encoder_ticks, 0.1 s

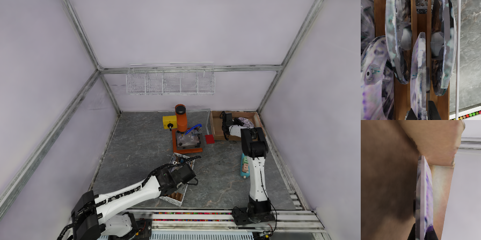R joints 0 138 92 3 59 -53, 547 -449 45, 38 -86 -35, 15 -31 94, 9. L joints -66 79 60 -54 -16 -38, 162 56 124, 35 -15 -92, -43 -90 -1, 9. Camera -93 58 882, 66 -5 -75, -10 -99 -2
2043,3614,3091,2086,2716,1446,9,1298,2943,2731,1438,1870,1615,9

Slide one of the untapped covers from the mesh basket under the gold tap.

2037,3609,3149,1926,2660,1522,50,1299,2939,2727,1443,1872,1614,0
